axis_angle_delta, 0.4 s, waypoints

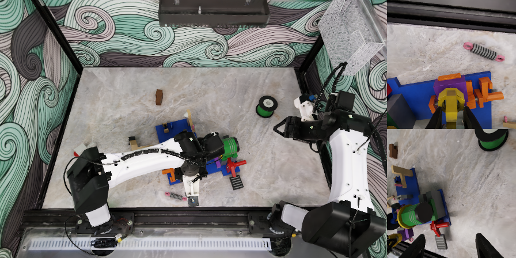R 269 -307 221, 42 41 -81, 0 -89 -45, 58. L 142 3 113, -1 -1 -100, -8 100 -1, 26. Camera -90 0 890, 48 -1 -88, 0 -100 1

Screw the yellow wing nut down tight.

right position: 0.0 0.0 0.0; rotation: -0.87 0.44 -0.22 0.1; gripper: 5.8
left position: -0.2 0.5 2.0; rotation: 0.88 0.48 0.00 1.1; gripper: 2.8
